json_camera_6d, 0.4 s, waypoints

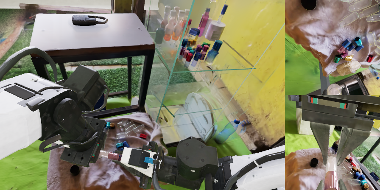R -59 155 424, -95 -13 27, 24 -88 41, 15. L -111 144 433, 15 57 81, 25 -81 53, 15. Camera 568, 12 -69 -71
{"right": {"position": [-0.059, 0.155, 0.424], "rotation": [-0.183, -0.454, -0.872, 0.236, -0.882, 0.409], "gripper": 0.015}, "left": {"position": [-0.111, 0.144, 0.433], "rotation": [-0.956, -0.124, 0.265, 0.251, -0.811, 0.528], "gripper": 0.015}}

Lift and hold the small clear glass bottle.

{"right": {"position": [-0.060, 0.159, 0.427], "rotation": [0.087, -0.988, -0.125, 0.280, -0.096, 0.955], "gripper": 0.010}, "left": {"position": [-0.110, 0.144, 0.433], "rotation": [-0.953, -0.127, 0.276, 0.260, -0.812, 0.523], "gripper": 0.000}}
